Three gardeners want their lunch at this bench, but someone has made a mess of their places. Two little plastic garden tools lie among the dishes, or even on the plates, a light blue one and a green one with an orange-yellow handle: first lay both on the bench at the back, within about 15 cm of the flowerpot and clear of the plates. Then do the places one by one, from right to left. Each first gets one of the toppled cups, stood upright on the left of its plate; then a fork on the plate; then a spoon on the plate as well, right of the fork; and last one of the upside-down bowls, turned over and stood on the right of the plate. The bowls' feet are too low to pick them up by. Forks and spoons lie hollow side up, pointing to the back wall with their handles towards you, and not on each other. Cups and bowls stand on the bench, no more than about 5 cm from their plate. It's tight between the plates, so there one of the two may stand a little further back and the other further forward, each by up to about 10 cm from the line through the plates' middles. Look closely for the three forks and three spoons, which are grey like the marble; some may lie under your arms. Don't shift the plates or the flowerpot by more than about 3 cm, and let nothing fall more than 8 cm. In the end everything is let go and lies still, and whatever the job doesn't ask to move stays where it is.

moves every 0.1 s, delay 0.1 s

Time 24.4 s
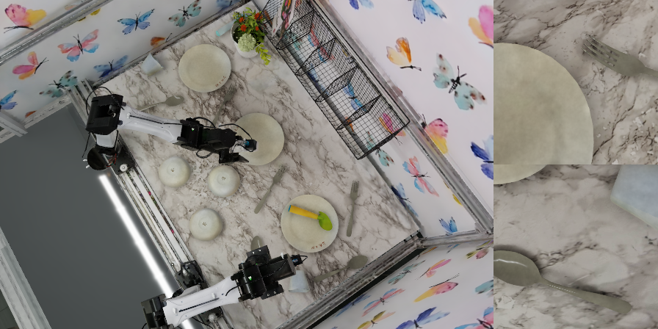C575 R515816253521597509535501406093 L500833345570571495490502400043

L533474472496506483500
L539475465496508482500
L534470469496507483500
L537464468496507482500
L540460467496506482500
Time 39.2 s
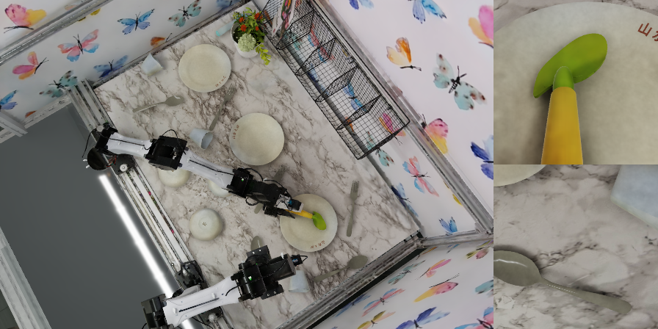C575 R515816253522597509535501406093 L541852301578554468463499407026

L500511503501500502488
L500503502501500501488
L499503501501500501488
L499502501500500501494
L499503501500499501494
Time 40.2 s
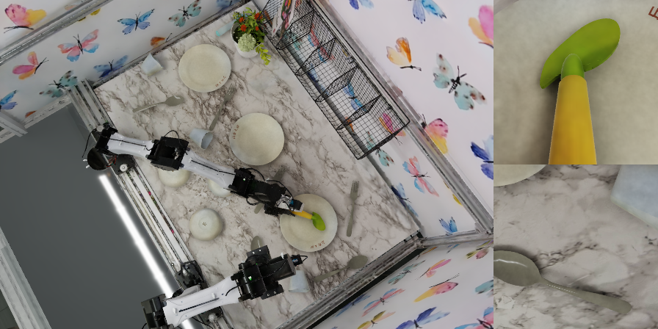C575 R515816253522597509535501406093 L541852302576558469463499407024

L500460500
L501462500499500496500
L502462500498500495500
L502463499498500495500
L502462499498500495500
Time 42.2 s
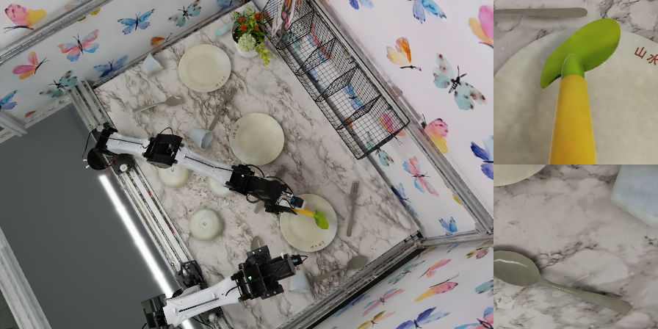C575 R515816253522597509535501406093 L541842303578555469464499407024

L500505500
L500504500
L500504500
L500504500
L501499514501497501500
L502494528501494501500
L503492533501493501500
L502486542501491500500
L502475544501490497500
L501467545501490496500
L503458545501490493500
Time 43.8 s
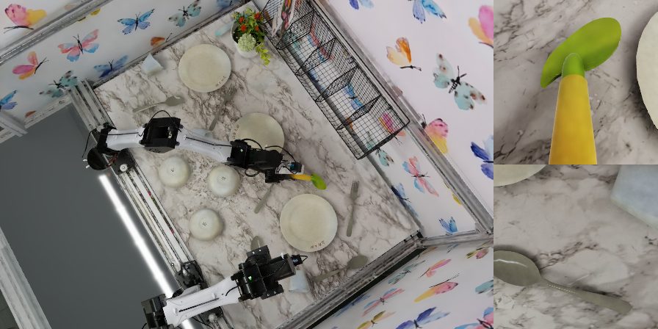C575 R515816253522597509535501406093 L539846336579560488484502401024

L496467546502490492500
L495467545502490492500
L494468545502490492500
L493468545502490492500
L492469545503490492500
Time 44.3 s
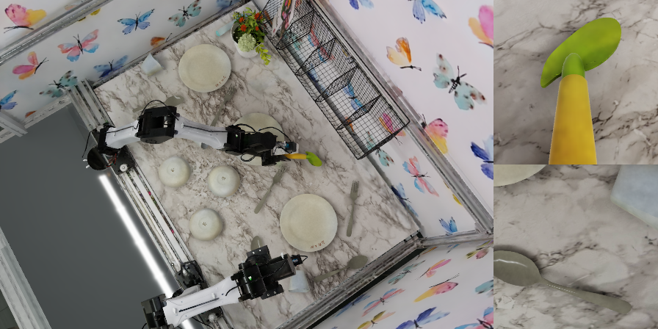C575 R515816253522597509535501406093 L536846354580560499496503400024

L491469545503490492500
L491470545503490492500
L490470545503490492500
L489470545504490492500
L488470545504490493500
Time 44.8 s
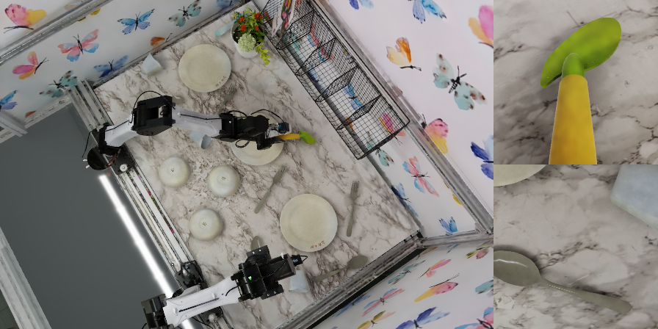C575 R515816253522597509535501406093 L530847372580559510509505400024

L488471545504490493500
L488471545504490493500
L487473544505489493500
L486474544505489494500
L486474544505489494500
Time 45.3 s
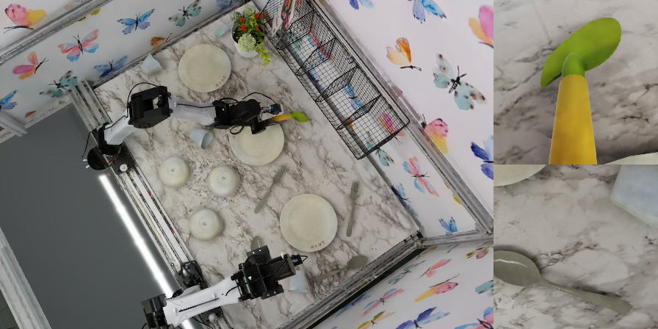C575 R515816253522597509535501406093 L523848389578558521522507403024

L485474544505489494500
L484474545505489494500
L483476545505489494500
L483478544505490494500
L483479543506490495500
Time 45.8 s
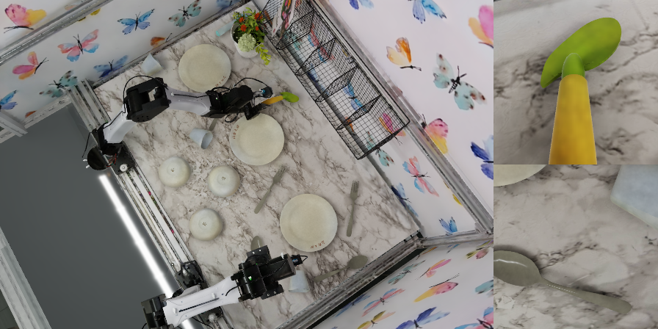C575 R515816253522597509535501406093 L515850408574558534536509407024

L483480543506490495500
L483481542506490495500
L482484541506490495500
L482486539505491496500
L487486528505493496500
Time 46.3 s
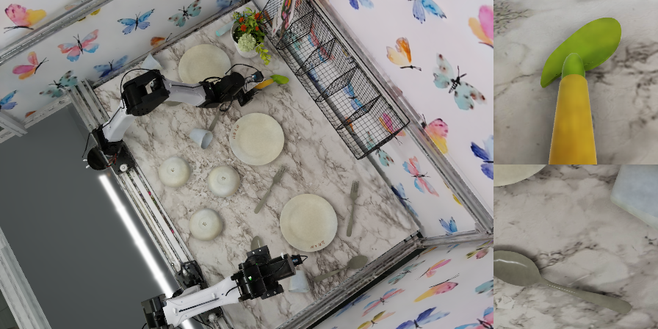C575 R515816253522597509535501406093 L508852423571556544546511412024

L490490522504494497500
L492495516504496497500
L492500515504496498500
L492503515503496498500
L494503512503497499500
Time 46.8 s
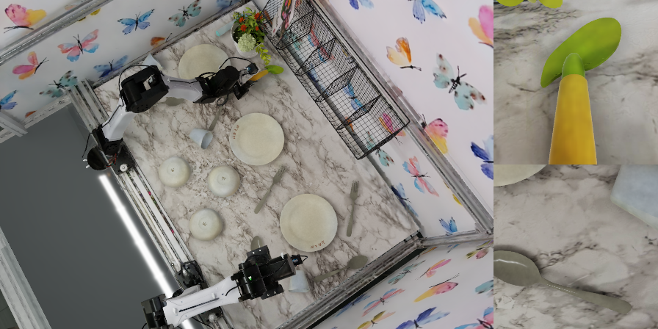C575 R515816253522597509535501406093 L504851430570552549551511415024

L496507507502498500500
L497509503
L498511502
L497512501
L497512501
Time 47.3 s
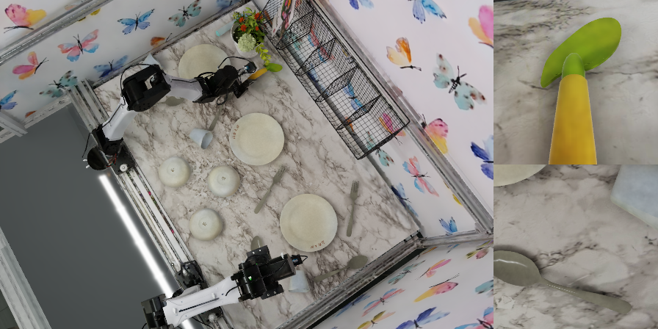C575 R515816253522597509535501406093 L504854431570552549551511415024

L497508502
L498506502
L498504502
L498503502502499501520
L498504502502499501520
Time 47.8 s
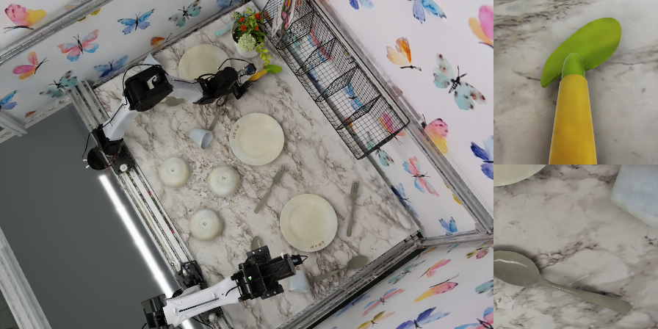C575 R515816253522597509535501406093 L504856431570552549551511415030

L497504502502499501513
L497504501
L496505501
L496506501
L496505501
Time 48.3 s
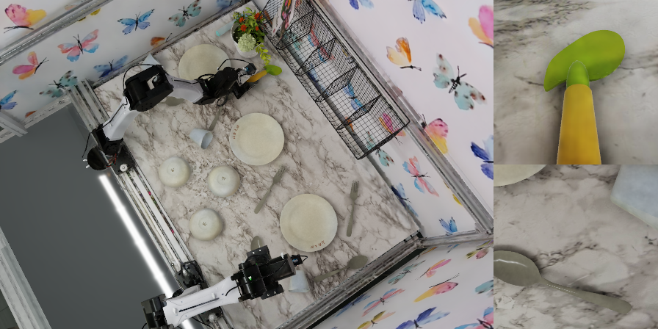C575 R515816253522597509535501406093 L504856431570551550552512415042

L498504500
hold
hold
hold
hold
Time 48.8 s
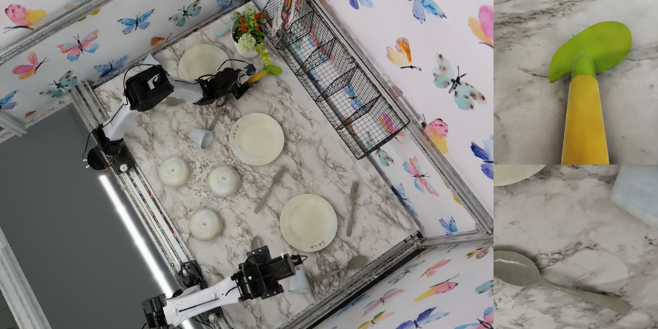C575 R515816253522597509535501406093 L503857431569551551552513416042

hold
R503502499501506501500 L495487496
R506503497503512503500 L490473493499500501500
R507503497503514504500 L488465492
R509503498504516504500 L482454491498498502500
R509500500505516503500 L478447492497498502500
R509500499506517503500 L473448490495497504500
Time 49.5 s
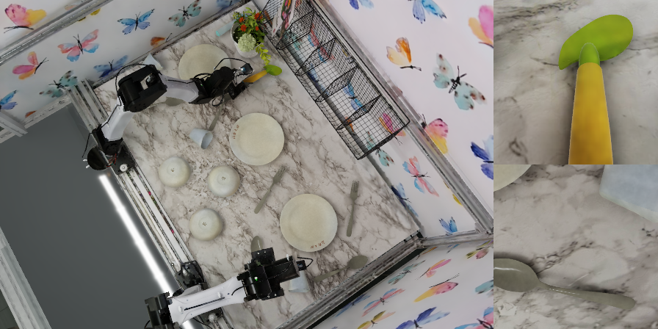C575 R517818251518598508521504402093 L498850429567555551552514416042

R507499500505513502500 L478462492495497504500
R507500500505513502500 L473470491494497506500
R508500501505513502500 L465477490492496508500
R509500500505516503500 L458473488491496509500
R508500501505512502500 L467472491493496506500
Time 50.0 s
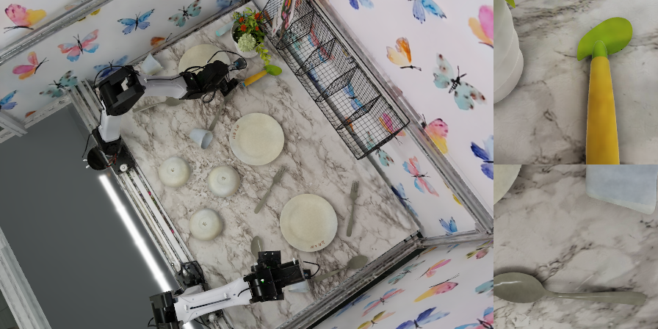C575 R520819250516598509504509400093 L489839425561563549553513416042

R508500501505513502500 L465473493493496506500
R508500500505514503500 L460480492491495508500
R510501499505516503500 L453479490489495510500
R508500500504513503500 L461480491491496507500
R507500500504513503500 L460481489490496507500
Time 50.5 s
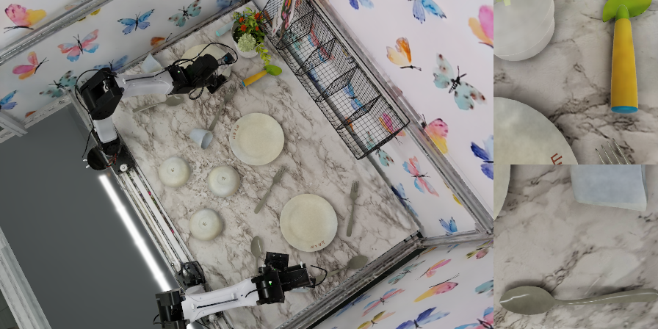C575 R522820249513599510486512402093 L476831424552572547557513419042

R508500500504514503500 L458483486489496507500
R509502498505516504500 L453481485487495508500
R506502499504512503500 L462480487490496506500
R506501499504513503500 L462480485490496506500
R507501500504514503500 L461480483489496506500
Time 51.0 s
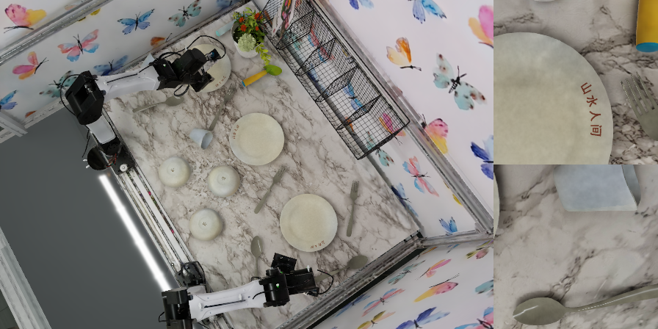C575 R524821248511599512471515405093 L462829421541581541559511420042

R509501499504516504500 L455476482488495506500
R507502499504512503500 L464475486491495503500
R507502499504513503500 L464476484491495503500
R507501498504514503500 L461479482490495504500
R509502498504516504500 L454478480489495505500
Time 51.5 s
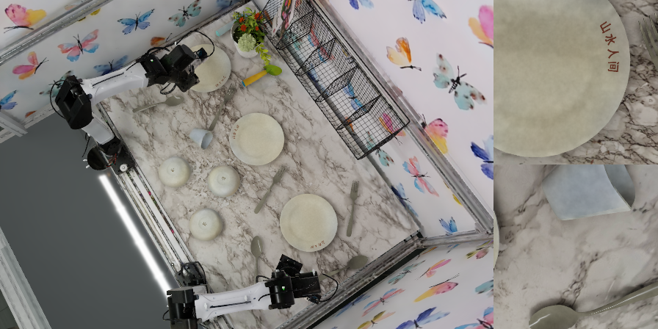C575 R527822246509599514453517413093 L447825417530589533563507423042

R507502499503513504500 L463478483491495503500
R507502499503513504500 L463478482491496503500
R507502499504514504500 L461481480491496503500
R509502497504516504500 L453481478490495504500
R506502498503512503500 L463482480492497503500
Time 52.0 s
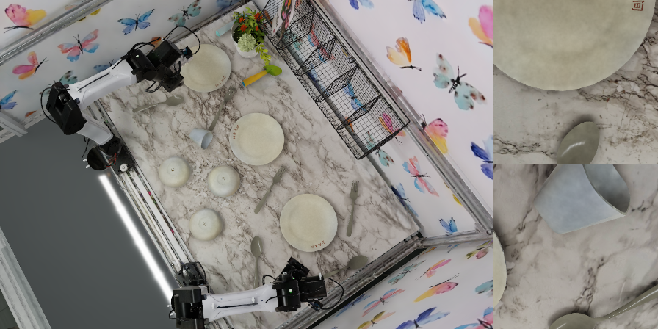C575 R530823245508598516440517422093 L434821414524593527567505426042

R506502498503513503500 L462485478491497503500
R507503498503514504500 L459487476490498503500
R509503497504516505500 L454486475490497503500
R507503498503513504500 L462486476492498502500
R507504497504516505500 L476492479493500502500
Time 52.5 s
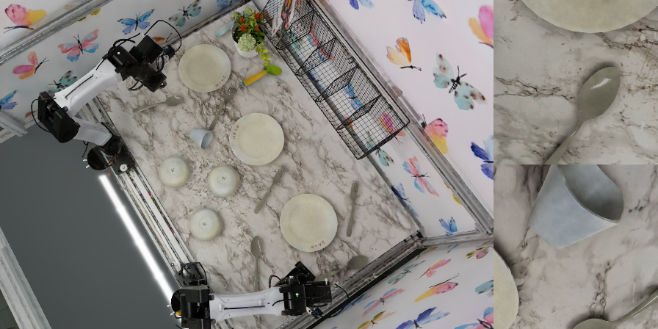C575 R533825243506598517427516433093 L420817410519596522572502430042

R508505496504519506500 L487496482494501502500
R511506494505523507500 L491497486495501501500
R511508494505525508500 L493496488496501500500
R510507494505526509500 L494496490497501499500
R511507494505526509500 L494495490497500499500
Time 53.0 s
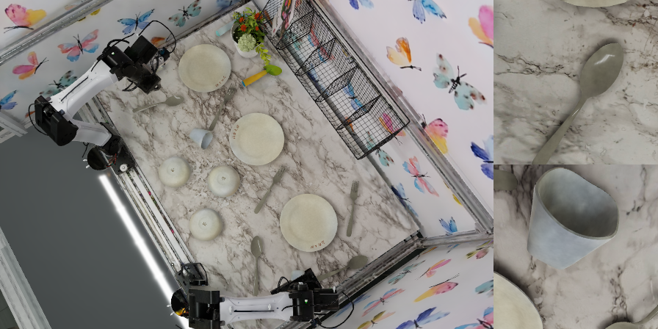C575 R537827240504598521412513455093 L418817407517597518571501429042

R510507494505525509500 L495495492
R506507495504523509500 L497495494
R504505496504520508500 L498497497
R503504497504517508500
R503504497503516507500 L501498501
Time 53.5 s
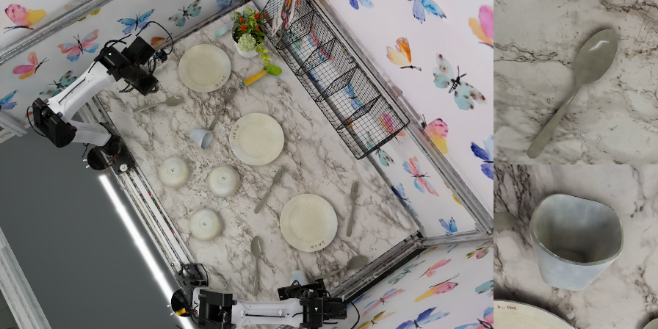C575 R541830237503597524402508481093 L417816405518597516571499429042

R502505497503516508500 L501498502
R501505498503514508500 L501498502
R500504499502510506500 L501498501
R497502500502506505500 L502498501
R495501501501503504500 L501499501
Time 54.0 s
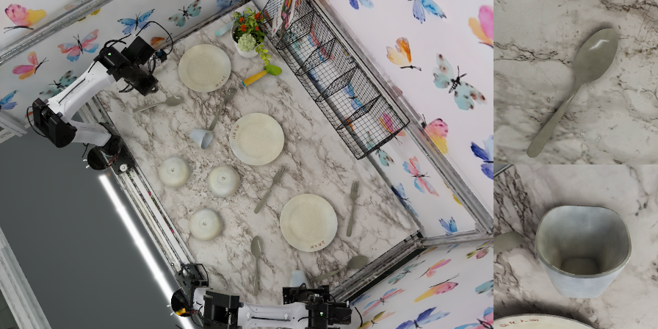C575 R543831236502597526400504495093 L417816405518597516571499429042

R495501501501502504500 L501499501
R495501501501501503500
R495501501501501503500
R496501501501501503500
R497501501
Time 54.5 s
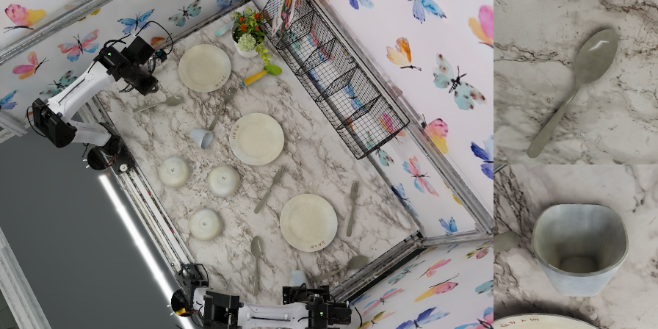C575 R542831236501596526400502497093 L417816405518597516571499429042

R498501500
hold
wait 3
R502512504
R502524507
R503535510
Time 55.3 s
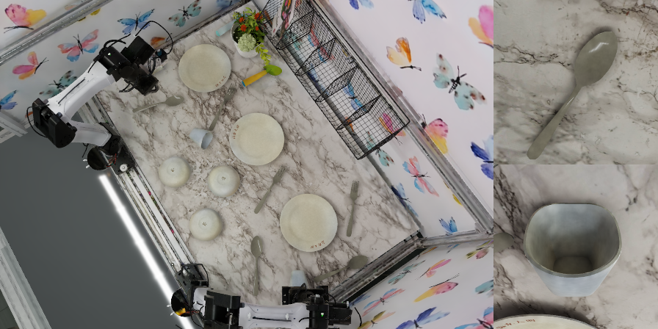C575 R541834236500596527400500498093 L417816405518597516571499429042

R503542512
R505542513
R506541511500500497500
R506536509500500496500
R507532508500500496500
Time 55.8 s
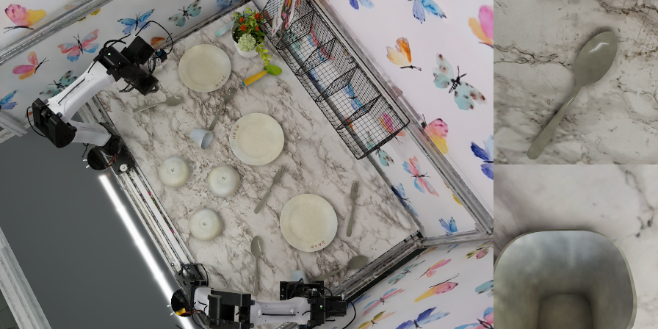C575 R541848239497596527400498498093 L417816405518597516571499429042

R506526507500500496500
R505522507500500497500
R503516506
R502512505
R501508505500499499495
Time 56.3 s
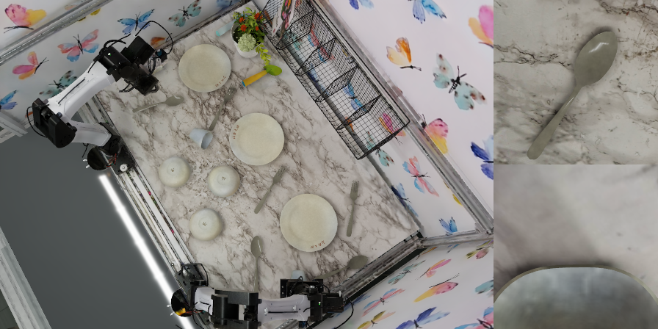C575 R542855240500596527400500499093 L417816405518597516571499429043

R499507504500499499495
R497506504499499500490
R497506504499499500490
R496505504500499500490
R497504503500499500490
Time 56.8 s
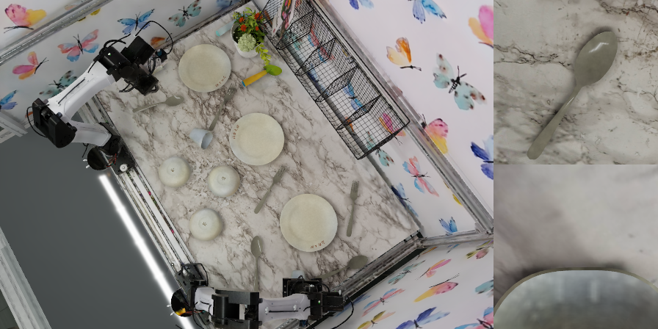C575 R542856241500596527400500499076 L417816405518597516571499429043

R499502501500499500490
R501500500500499499490
R501500500500499500490
R501500500500500500490
R501500500500500500495
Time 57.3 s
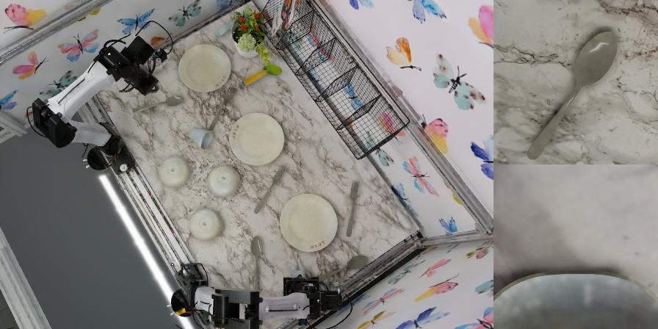C575 R542856241500596527400500499069 L417816405518597516571499429043

R501500500500500500495
R501492500500500500495
R501484500500500500505
R501468500
R501453500
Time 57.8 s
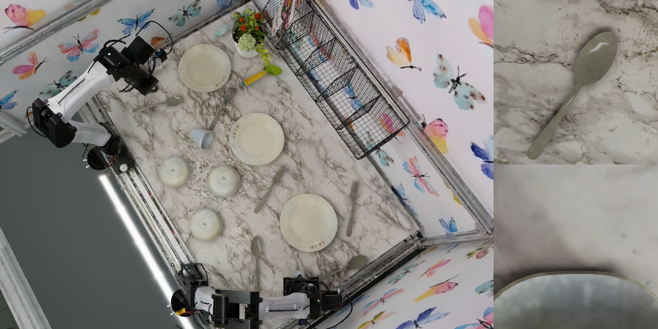C575 R542855241499596527400499498069 L417816405518597516571499429043

R500459500
R497469500
R494480500
R495485499
R498486499
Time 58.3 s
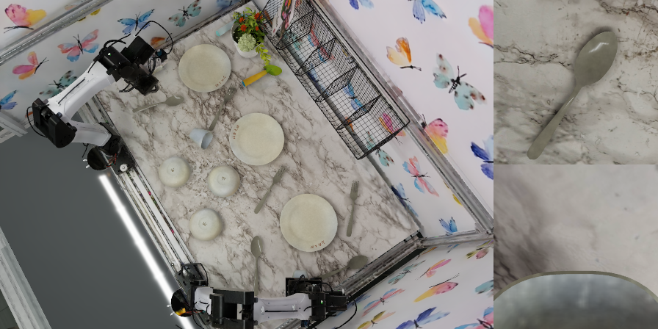C575 R542848241498596527400498498069 L417816405518597516571499429043

R500486499
R501486499499500497500
R502489499
R501494500
hold
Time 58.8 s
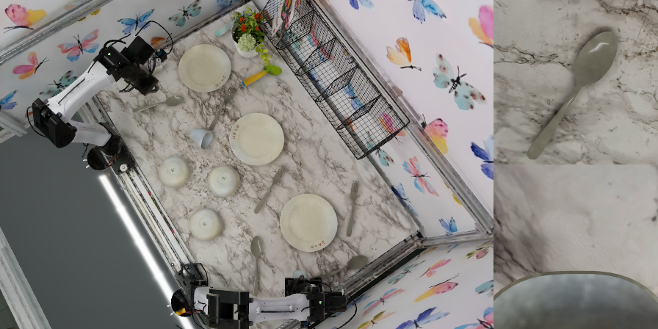C575 R542844241500596527400501498069 L417816405518597516571499429043

R500502500
R500502500
R501502499
R501502499
R501502499
R500502500
R501502500
R500502500
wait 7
R504497510496494498500
R507493521491488496500
R510490530487484494500
R510490531485482493500
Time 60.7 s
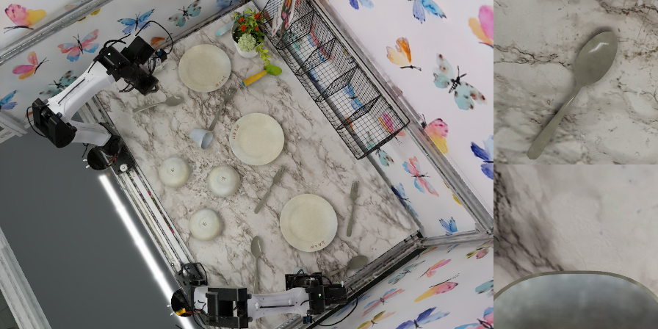C575 R544842248502598521401505487069 L417816405518597516571499429043

R507494526484483494500
R505497522483484494500
R504499522482484493500
R505499522482483491500
R507499523482483490500
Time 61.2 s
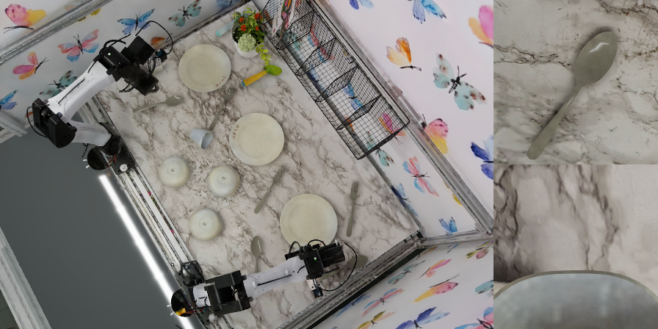C575 R545840264509600502409509460069 L417816405518597516571499429043

R510499524482483488500
R513498525483483486500
R514498527483483485500
R516496528484483484500
R518495529484483483500
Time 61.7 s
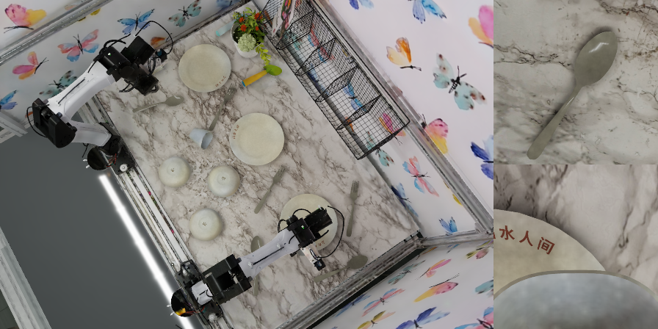C575 R545841277522597489421511440069 L417816405518597516571499429043

R519493531484483483500
R520492533484484482500
R521490535484484481500
R521490536484484480500
R520489537484485480500
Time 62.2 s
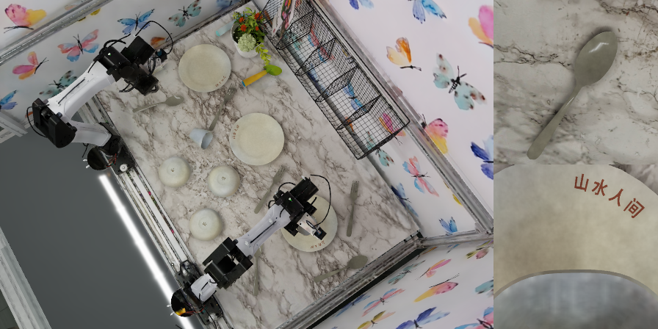C575 R547840293541589481440511421069 L417816405518597516571499429043

R521488537485485480500
R519489524488490484500
R518490525488490483500
R518490528487490481500
R517491524489492483500
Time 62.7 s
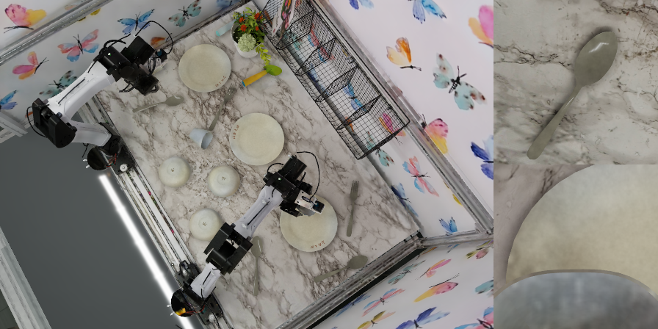C575 R550840307558578479456508410069 L417816405518597516571499429043

R513494530489490483500
R514495532489490481500
R515493525491493483500
R513498528490492481500
R512500527490492480500
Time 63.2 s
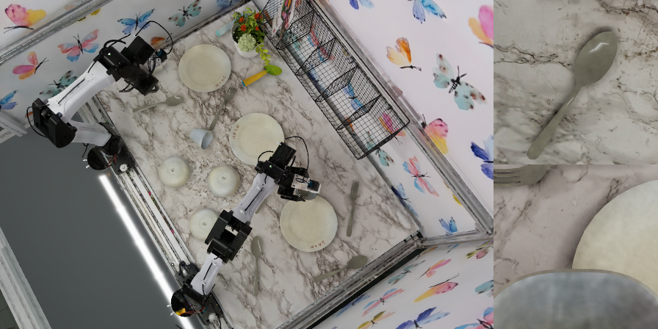C575 R551843320573566481472502404069 L417816405518597516571499429043

R512498523492494481500
R510504516493496484500
R509507508494498486500
R508511503494499487500
R507512502494500489500
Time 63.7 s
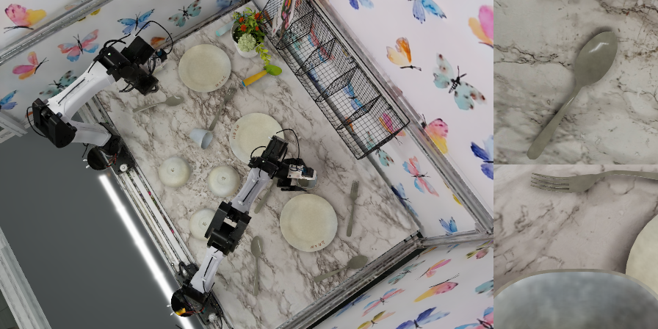C575 R552847327582555483480499402069 L417816405518597516571499429043

R506507502496500491500
R506503501497501492500
R505502498498501493500
R505504497498502493500
R504508496498502494500
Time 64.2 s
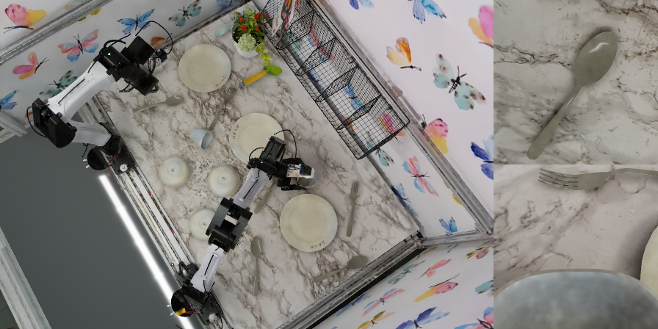C575 R552850328584552484482499402069 L417816405518597516571499429043

R504509496498502495500
R504507496498502495500
R504504496498502495500
R504501496498502495500
R503500495497502495500
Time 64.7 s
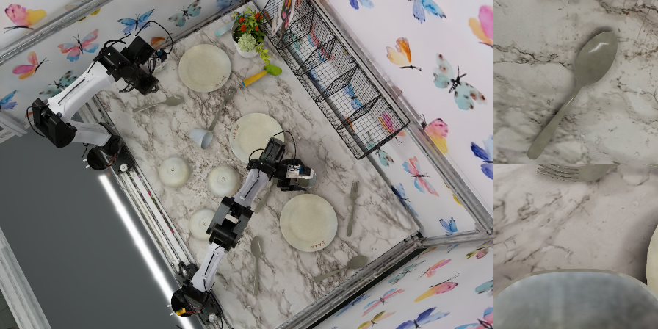C575 R552852329584552484482499402069 L417816405518597516571499429043

R503500495497502496500
R503500495497502496500
R503500496498502496500
R502500497498502497500
R501499498
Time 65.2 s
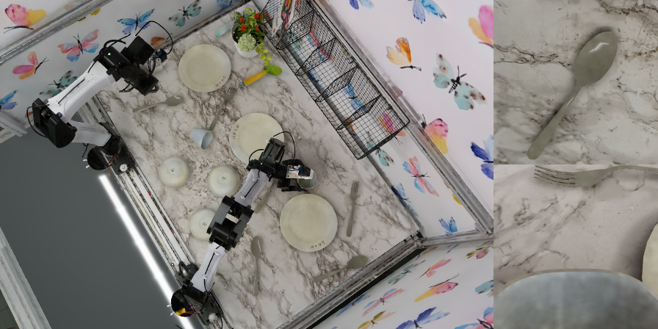C575 R553853328585549482480498402069 L417816405518597516571499429043

hold
R501498500
R500498501
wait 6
R500498501
R500498501
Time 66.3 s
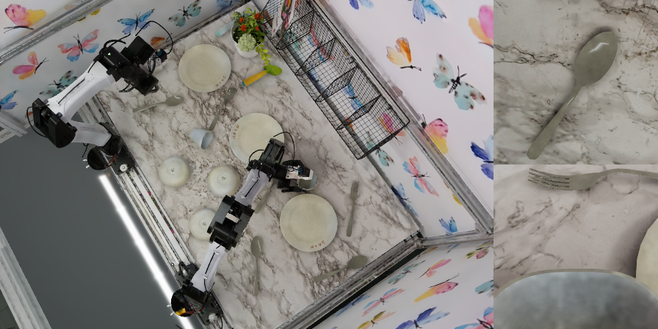C575 R553853327586548480480496402069 L417816405518597516571499429043

R501499501
R501499501
R500499501
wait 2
R500499501501499500522
R500499501501500500522
R500500501501500500514
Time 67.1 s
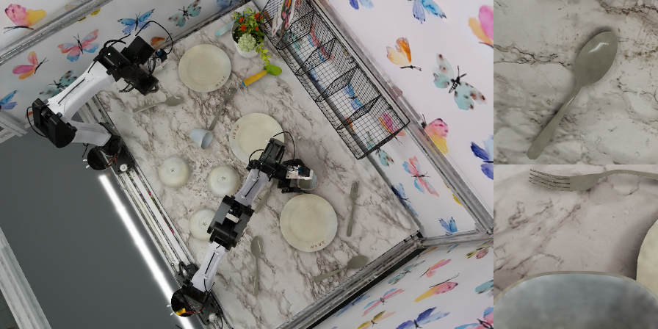C575 R553852327586548481480497402089 L417816405518597516571499429043

hold
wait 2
R489484502
R479468504
R474460505497496505500
R476453503495493508500
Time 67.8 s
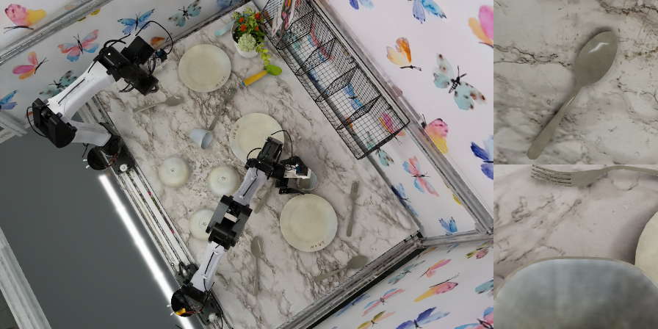C575 R548849329585549482481496402089 L417816405518597516571499429043

R482460497492491513495
R484474493489488518495
R483488492486485522490
R481495491485483524490
R481496491485482524490
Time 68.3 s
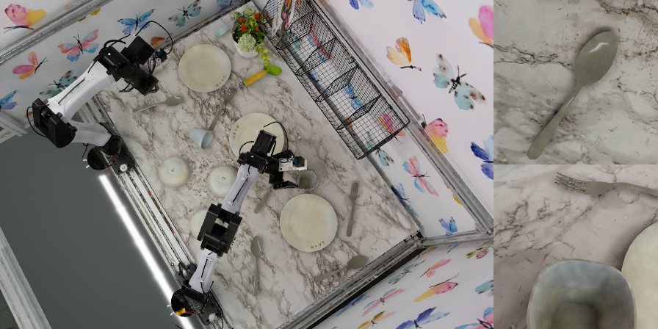C575 R542837330579560487496485401078 L417816405518597516571499429043

R482493491487482524490
R482492491488481524490
R482492491489480524490
R481494490490479524490
R480495491491478523490
